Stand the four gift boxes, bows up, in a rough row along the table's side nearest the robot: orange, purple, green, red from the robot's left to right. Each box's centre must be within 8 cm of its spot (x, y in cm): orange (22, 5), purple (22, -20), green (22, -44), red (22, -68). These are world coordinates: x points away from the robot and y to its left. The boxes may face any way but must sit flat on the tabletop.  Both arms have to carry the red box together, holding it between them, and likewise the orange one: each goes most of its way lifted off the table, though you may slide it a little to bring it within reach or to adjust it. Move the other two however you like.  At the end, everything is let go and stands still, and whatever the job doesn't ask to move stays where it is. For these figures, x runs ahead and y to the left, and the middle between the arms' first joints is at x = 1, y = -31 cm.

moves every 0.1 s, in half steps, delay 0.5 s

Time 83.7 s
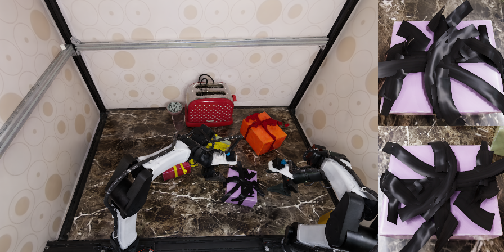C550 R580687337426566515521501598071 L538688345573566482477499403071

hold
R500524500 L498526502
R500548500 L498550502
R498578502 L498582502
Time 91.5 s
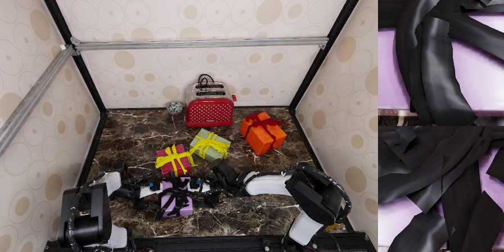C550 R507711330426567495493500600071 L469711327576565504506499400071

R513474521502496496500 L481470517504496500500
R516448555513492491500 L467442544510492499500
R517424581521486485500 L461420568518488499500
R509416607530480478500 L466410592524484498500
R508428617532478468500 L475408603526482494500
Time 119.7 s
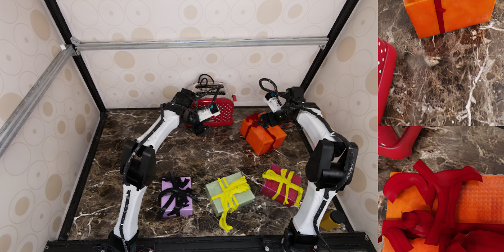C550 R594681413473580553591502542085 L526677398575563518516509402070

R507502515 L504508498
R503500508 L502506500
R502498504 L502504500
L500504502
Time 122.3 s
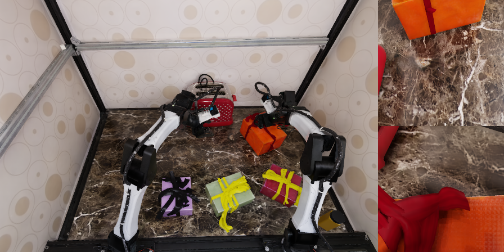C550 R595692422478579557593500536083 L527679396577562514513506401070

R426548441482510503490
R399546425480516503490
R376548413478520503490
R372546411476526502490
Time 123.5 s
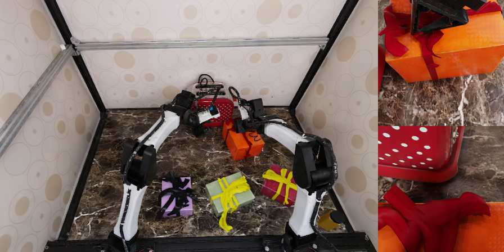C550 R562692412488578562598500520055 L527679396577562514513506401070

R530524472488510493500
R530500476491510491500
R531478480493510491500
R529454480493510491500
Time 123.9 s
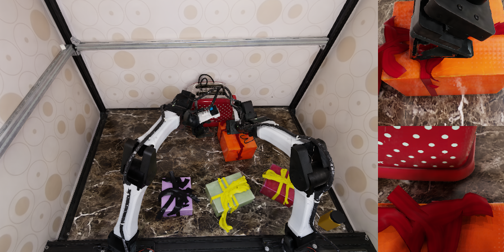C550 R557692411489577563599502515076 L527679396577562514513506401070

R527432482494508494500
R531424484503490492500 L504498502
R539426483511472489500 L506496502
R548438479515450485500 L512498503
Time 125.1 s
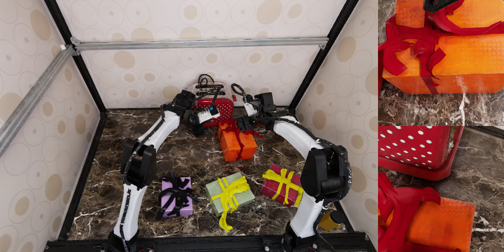C550 R570680410482576562592491538086 L527679397577563515514506401070

R505502478525404484500 L533526510
R508516474521404483500 L535524510
R510524467519406483500 L535524510
R511526461515412487500 L535524510
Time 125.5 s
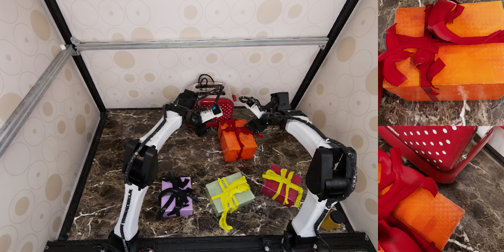C550 R577678409461571558564476573074 L530678397577562515513507401070

R511524457513420489500 L533524510
R505522456509436493500 L530522508
R501520456504448496500 L526520508
R493512459498466502500 L522516507
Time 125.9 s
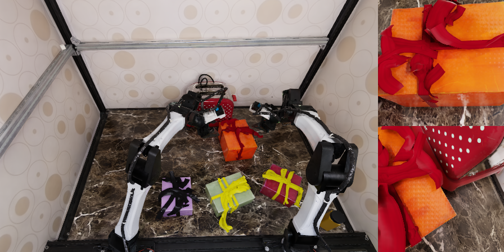C550 R581678411447569549532462587070 L533680397577562515513507401070

R488506465496478504500 L520516507
R486502469494486506500 L516516507
R486502473493492508500 L516516505
R488500477493494508500 L516516505
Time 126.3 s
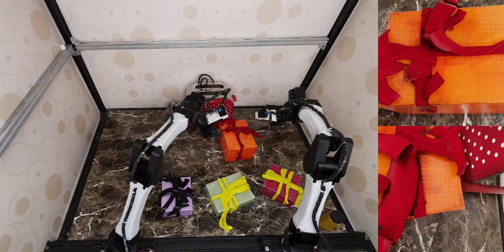C550 R586681410439571536497453588070 L536682398577562515513507401070

R489500479491496507500 L516516505
R491502481492496505500 L514516503
R493502485494498504500 L508512503
R497502492
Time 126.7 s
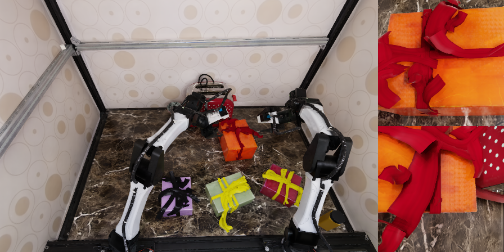C550 R587682408437571531488451586070 L537682398577562515514507401070

L500496502
L498494502
L498496500
hold
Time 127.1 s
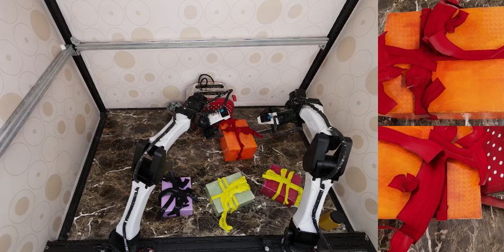C550 R586682406435570528487453587070 L538684398577563514514506401070

R496526506 L494520506
R491548513 L489544511498500502500
R487576519500500502500 L487578513
R482594527502498504500 L485610515496500506500
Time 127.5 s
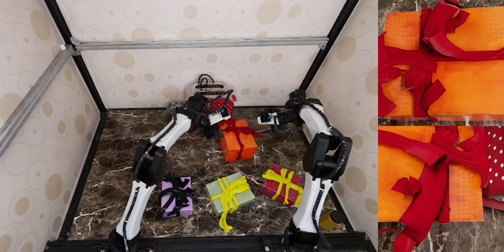C550 R585682406434570528487453587070 L539684399577562514514506401070

R478600525 L489624513494500506500
R474594524 L497616516496502506500
R471564520506500502500 L509584513
R469540520508500503500 L515558509
R465516516508500503500 L526524506506502498500
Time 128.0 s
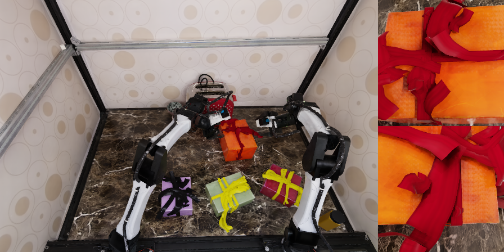C550 R585689406434570526487455588070 L539688400577562515514507401070

R461506511 L534502506508502497500
R463496508502498504500 L534486504508504495500
R466484504502498506500 L532480500506506494500
R468464502502496506500 L528462496505508492500
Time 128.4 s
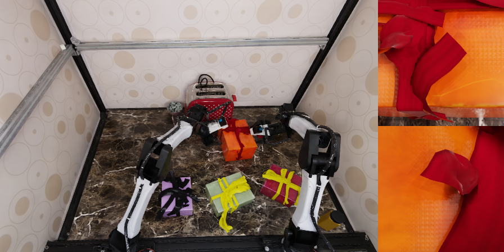C550 R581704406432570524487456589070 L539705401575565513514503401070

R468444500502496506500 L527444492505508492500
R470430502504496504500 L523432492505506492500
R474418502504496504500 L519430489504506494500
R474422500504496504500 L517440489502506494500
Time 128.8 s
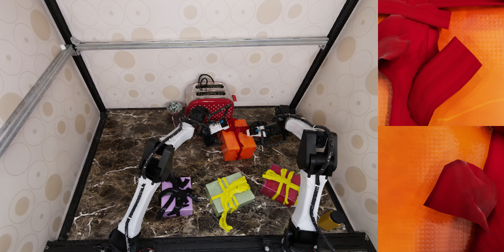C550 R578706407432569526487454588070 L541707403575565515515505401070

R474430500506496502500 L517448489502506494500
R474440498506496502500 L515462487502506496500
R474448496506496502500 L515472487502506496500
R474450498506496502500 L517474489502506494500
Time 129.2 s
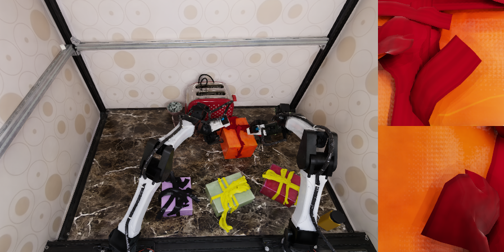C550 R578704408432569526488455588070 L541702404575565515515506401070

R476450502508496503500 L517474489504506494500
R476450502510496503500 L517474491504506494500
R476450504510496503500 L517474491504506494500
R478454504510496503500 L517476493504504494500
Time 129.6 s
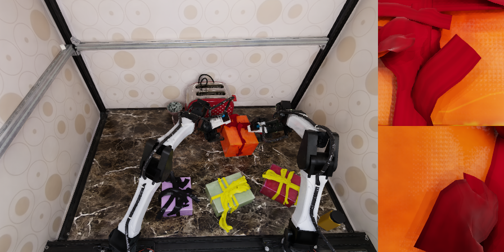C550 R578701408432569525488456589070 L541698404575565515515505401070

R478464503506496502500 L515480491504504494500
R478480501504496504500 L515482491502504494500
R478492499502496506500 L513484491502504496500
R478496499499496508500 L513484491502504496500
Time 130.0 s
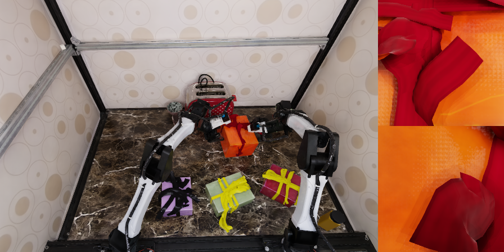C550 R578700408432569525488456589070 L541698404575565514515505401070

R480496499499496508500 L513484491502504496500
R480496499499496508500 L513484491502504496500
R480496499499496508500 L513484491502504496500
R480496499499496508500 L513484491502504496500
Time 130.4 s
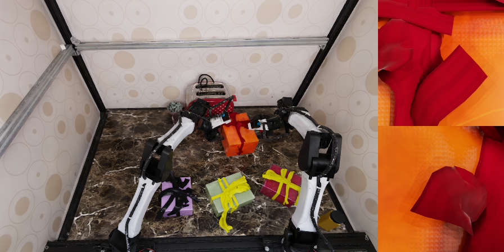C550 R578695408434570527487454588070 L541697404575565515515506401070

R480496499499496508500 L513484491502504496500
R480496499499496508500 L513484491502504496500
R480496499499496508500 L513484491502504496500
R480496499499496508500 L513484491502504496500
R480496499499496508500 L513484491502504496500
R460482493499494510500 L505470486502504494500
R439470488499490512500 L495456482504506494500
R399454481497486516500 L464440473504504496500
R368442473497482520500 L440426466506504496500
R336438465497480522500 L409426456504502498500
R320440458496478524500 L391430453504500500500
R313448453496476524500 L383442450504500502500
R311456449494476524500 L379454448504500504500
R311464445494474524500 L379466446504500504500
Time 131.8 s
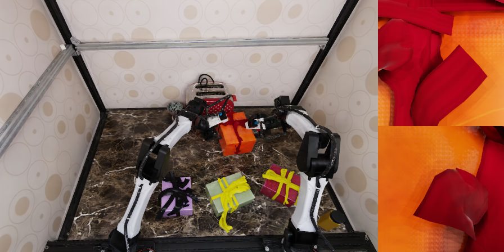C550 R570691407432569525485454587070 L533693403573566516517505402070

R310468441497474522500 L378474444504500504500
R310470437497474522500 L378482442504500504500
R310474435499472522500 L374488441504500506500
R310480431499472522500 L374496437504500506500
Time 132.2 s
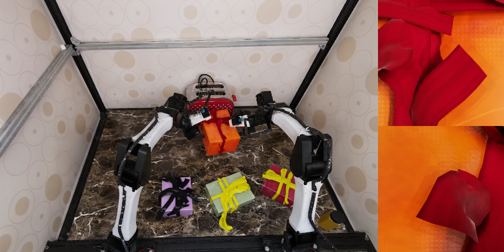C550 R549684403428566520481453586070 L513684397569569520522505403070

R310490429499470522500 L374502435502498506500
R309504425497470522500 L374506429500496506500
R309514423495472522500 L377508425496496504500
R311520417493472520500 L379506418494496504500
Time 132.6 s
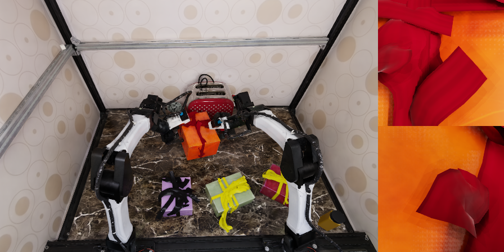C550 R524681396423563512476455586070 L488679387564574523528505404070

R313518413493472520500 L382506414494494502500
R316518407495472520500 L386506406494494500500
R318520401495472518500 L390506400492494497500
R325536398495472518500 L399518395490494495500
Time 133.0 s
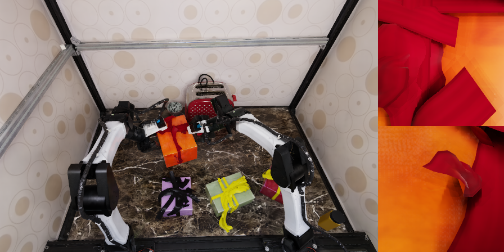C550 R500676386419558504470452583070 L464678376556578527534508406070

R329552396495474516500 L407530391488494493500
R343580395495474514500 L423552391487494489500
R352596400495476514500 L435566393487494487500
R381606418497480512500 L464578413489496485500
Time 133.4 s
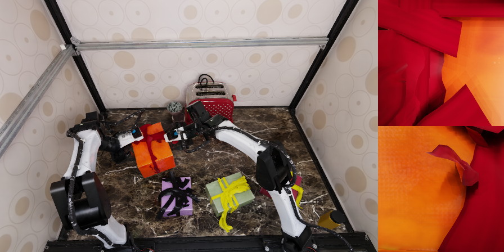C550 R475676375415553494465453581070 L440678363547583530540510409070

R402608431501484514500 L484582435491498483500
R433598453503488512500 L511578461493500480500
R450588467505490512500 L528572476496500476500
R463582477507492511500 L533566480492500473500
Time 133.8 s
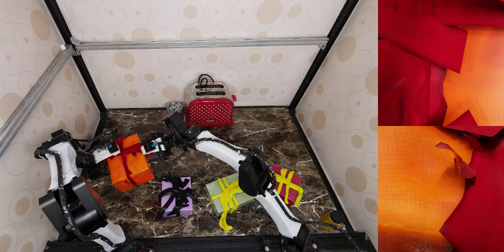C550 R453680362414548484459454579070 L418684348538587531546511412070

R469578484507494511500 L534560478490498473500
R474572492507496509500 L528548476488496477500
R482572501508498505500 L524542472487494481500
R497560508508500503500 L513528463485494481500
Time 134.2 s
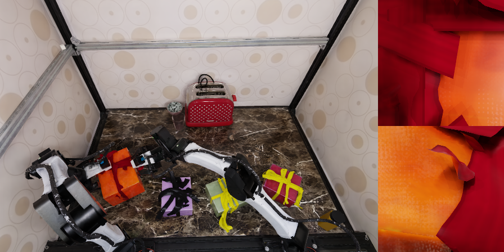C550 R444693355414547479457456579070 L409695340533589531546513412070

R511554517508500503500 L501522454483494479500
R515546517508500503500 L501516450483494479500
R514530523510500505500 L505512452483494479500
R510514535512504507500 L515508457483496479500
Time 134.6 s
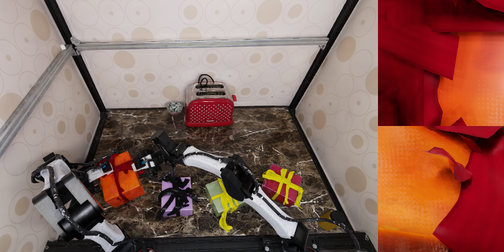C550 R443700356414547479457457579070 L407702341531589532544516412070

R511510545514508505500 L521510457481496479500
R511510549514510503500 L523512457482496477500
R511510549514510503500 L523516457480494477500
R511512551514510503500 L523516457480494477500
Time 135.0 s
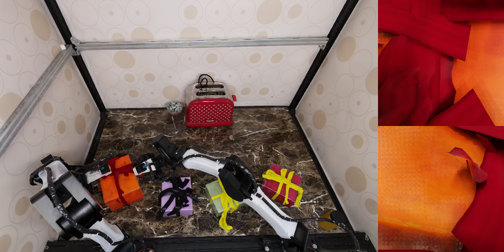C550 R444705352415547475454459579070 L405703341531589532545516412070

R511510551512512503500 L521516457479494479500
R511512549512512503500 L523514459481496481500
R511512543510512501500 L522508467485498485500
R510512537506510498500 L518504475489498489500
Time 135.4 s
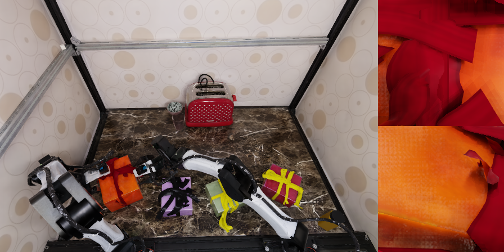C550 R443705351415546473453459578070 L404702341531589533544517412070

R508506527504508498500 L513502481492500493500
R503502514 L511502487494500496500
L507504492
R498502496 L504504494
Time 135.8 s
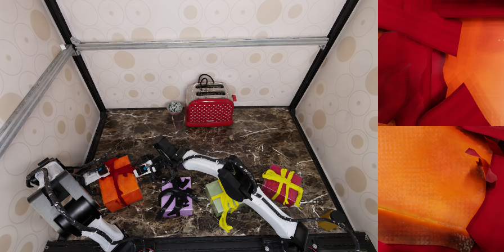C550 R443705352414545475454455577070 L405704338536588530547511412070

R498502494 L502504496
R498502494 L500504496
R498502494 L500504498
R498502494
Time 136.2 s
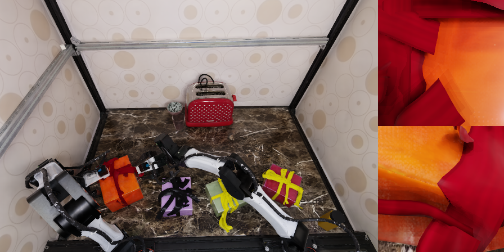C550 R445706358413546480457453577070 L407704336539588528548506412070

R498502494
R498502494
R498502494
hold
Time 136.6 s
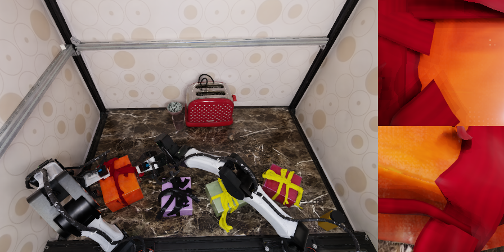C550 R445706358413546481458453577070 L407704336539588527548506412070

hold
hold
hold
R506490502 L498478500
R510478503 L498456498
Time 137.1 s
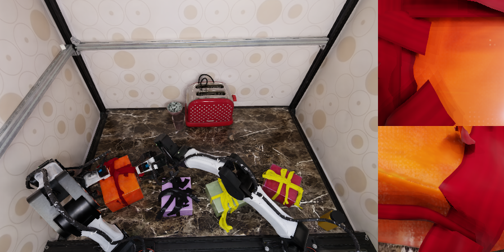C550 R445706357414546480457453577070 L408704335539588527548505412070

R520446505 L496408494500500504500
R527410510500502504500 L494362494501498508500
R530376508501502508500 L500352494501496512500
R530362504501504510500 L511366491499494514500
R524390500499506508500 L519420491493492512500
R517428491498506506500 L514462497491492511500
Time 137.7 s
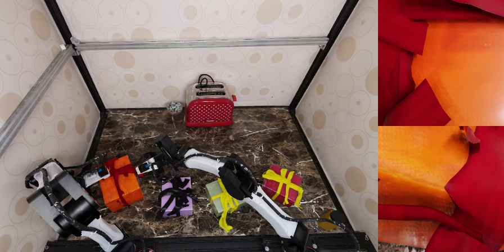C550 R445707357414547480456454578070 L408702335540588525547504412070

R511476493494504500500 L508484501493492508500
R508506501494504498500 L498486500497492508500
R504514502 L496484500502494506500
R504512502 L496484502504496506500
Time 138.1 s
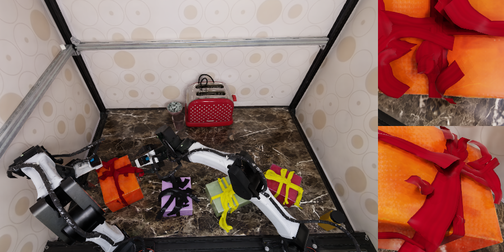C550 R447688357412543482460450577070 L405683336532590528548510413070

R504508502 L498484502504496506500
R502508504 L498484502504498506500
R502504504 L498484504504498504500
R500498504 L498488504
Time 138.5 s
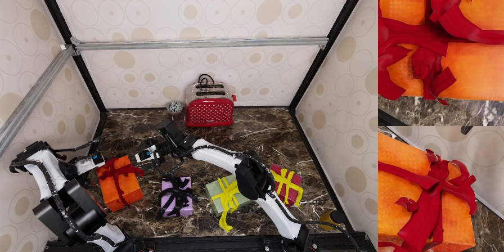C550 R449680356411541483462450578070 L407681336530592524549507413070

R500498504 L496492504
R500498504 L498494502
R500496504
R502496502
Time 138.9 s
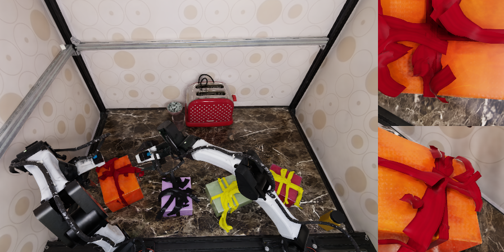C550 R449682356411542483462452579070 L407681335529593525550507414070

R502498502
hold
R502496502
R500496502
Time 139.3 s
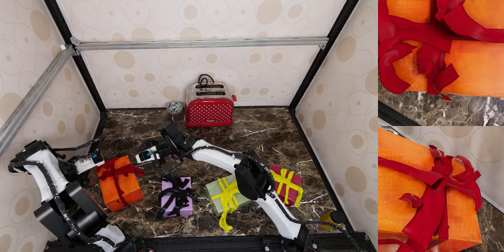C550 R449682356411542483462452579070 L406680336528593526550509414070

R500496500
R500496500
R500496500
R500496500
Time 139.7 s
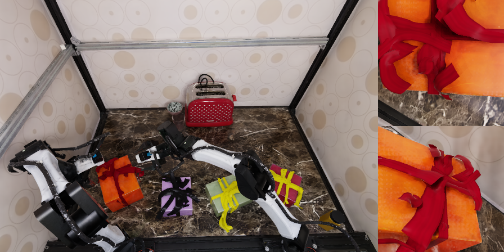C550 R449682356411542483462451579070 L406679336528593526550509414070

R500496500
R500496500
hold
hold
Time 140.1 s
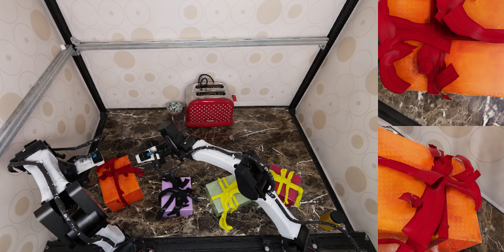C550 R449682356411542483462451579070 L406679336528593526550509414070

hold
hold
hold
hold
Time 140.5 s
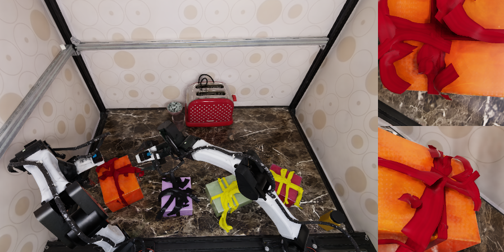C550 R449682356411542483462451579070 L406679336528593526550509414070

done
